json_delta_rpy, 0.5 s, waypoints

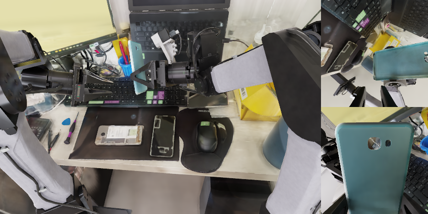R 350 111 171, 13 97 -21, 74 -24 -63, 76. L 301 197 167, 30 -86 -41, 55 -19 81, 24. Camera -85 -4 561, 63 10 -77, 10 -99 -5

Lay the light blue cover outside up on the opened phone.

{"right": {"position": {"x": -38.5, "y": 10.5, "z": -29.5}, "rotation": {"roll": -22.7, "pitch": -3.8, "yaw": 15.0}, "grip": 0.38}, "left": {"position": {"x": -32.0, "y": 58.5, "z": 22.4}, "rotation": {"roll": 25.6, "pitch": -6.4, "yaw": -3.3}}}
